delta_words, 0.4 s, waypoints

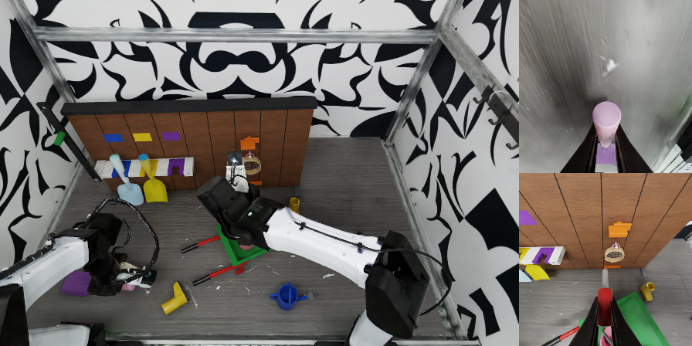R -43 632 465, -4 51 86, 100 0 4, 16. L -360 845 294, -3 100 -1, -5 -1 -100, 23. Camera 870, 1 78 63, 100 -2 0

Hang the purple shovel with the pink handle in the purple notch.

R right 0 close 14 L right 30 up 58 away 33 tipaway 6 ccw 7 tipright 6 close 11
